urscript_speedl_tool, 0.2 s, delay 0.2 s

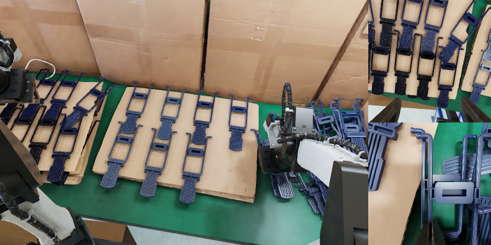R 235 696 388, -8 91 40, 99 3 12, 4. L -387 499 441, -1 94 33, 100 -1 7, 76. Camera 728, 0 80 60, 100 0 0

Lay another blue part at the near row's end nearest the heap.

speedl(in_tool([0.036, -0.009, -0.088, 0.00, -0.04, -0.01]), a=5) # right
rq_move(255) # right
speedl(in_tool([0.000, 0.000, 0.000, 0.00, 0.00, 0.00]), a=5) # left
rq_move(48) # left
